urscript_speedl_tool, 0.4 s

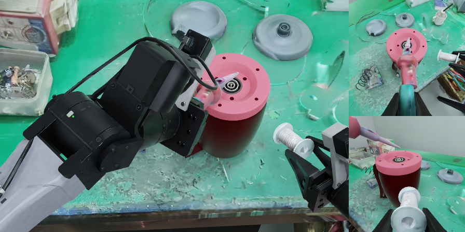R 202 683 369, -53 16 83, 85 1 53, 41. L 14 562 370, 40 70 60, 84 -1 -55, 21. Camera 855, -1 84 54, 100 1 0

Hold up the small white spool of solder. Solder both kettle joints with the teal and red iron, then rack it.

speedl(in_tool([-0.001, 0.000, -0.001, 0.00, 0.00, 0.00]), a=5) # right
rq_move(255) # right
speedl(in_tool([-0.009, -0.001, 0.020, 0.01, -0.05, 0.00]), a=5) # left
rq_move(255) # left
